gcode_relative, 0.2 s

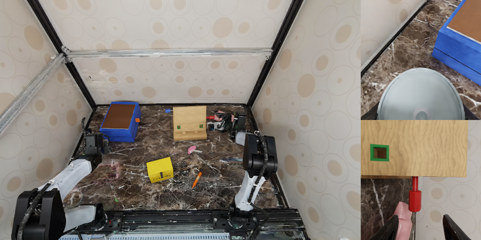R 513 -284 133, 81 45 -38, 42 2 91, 60. L 326 373 125, 63 39 -67, 51 -86 -2, 72. Camera -127 -55 897, 64 -1 -77, -1 -100 0

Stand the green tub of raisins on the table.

T1 G91 G1 X0.0 Y0.0 Z0.0 A0.0 B0.0 C0.0 S59.6
T2 G91 G1 X-4.2 Y2.8 Z-13.4 A0.5 B-0.5 C2.6 S67.4
